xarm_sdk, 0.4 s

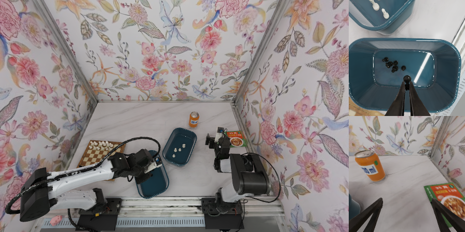R 369 -328 89, 94 -10 -34, -9 -99 3, 95. L 136 72 88, 16 -31 -94, -91 -41 -1, 10. Camera -120 -60 882, 63 -1 -77, 0 -100 1
right.set_servo_cartesian([368.7, -328.3, 89.4, 174.3, -70.0, -0.1])
right.set_gripper_position(850)
left.set_servo_cartesian([135.9, 71.5, 87.8, -179.1, -20.6, -65.8])
left.set_gripper_position(87)

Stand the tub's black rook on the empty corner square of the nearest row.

right.set_servo_cartesian([368.8, -328.3, 89.6, 174.4, -70.1, -0.1])
left.set_servo_cartesian([147.0, 125.5, 144.1, -180.0, -26.0, -52.9])
left.set_gripper_position(55)
